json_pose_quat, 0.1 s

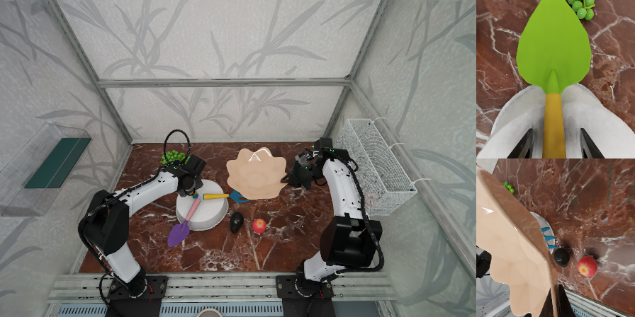R 318 -237 224, 23 63 -75, -26 -70 -67, 4. L 374 150 105, 47 14 -87, 51 -85 14, 45. Camera -126 -63 886, 64 0 -76, 0 -100 0
{"right": {"position": [0.318, -0.237, 0.224], "rotation": [0.351, -0.920, 0.166, -0.060], "gripper": 0.004}, "left": {"position": [0.374, 0.150, 0.105], "rotation": [0.001, 0.927, 0.276, 0.253], "gripper": 0.045}}

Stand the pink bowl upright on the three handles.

{"right": {"gripper": 0.000}, "left": {"position": [0.376, 0.152, 0.102], "rotation": [-0.005, 0.927, 0.275, 0.254], "gripper": 0.044}}
